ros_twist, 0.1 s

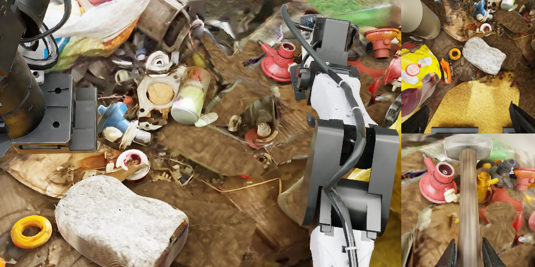R 697 -332 104, 79 -24 -57, -7 -95 31, 30. L 276 113 348, 48 -1 -88, 0 -100 1, 92. Camera -125 -2 735, 72 -10 -69, -7 -100 6

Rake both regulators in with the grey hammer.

right_twist: {linear: {x: 0.002, y: 0.000, z: -0.007}, angular: {x: 0.00, y: 0.00, z: 0.00}}
right_gripper: {position: 0.000}
left_twist: {linear: {x: 0.000, y: 0.000, z: 0.000}, angular: {x: 0.00, y: 0.00, z: 0.00}}
left_gripper: {position: 0.092}
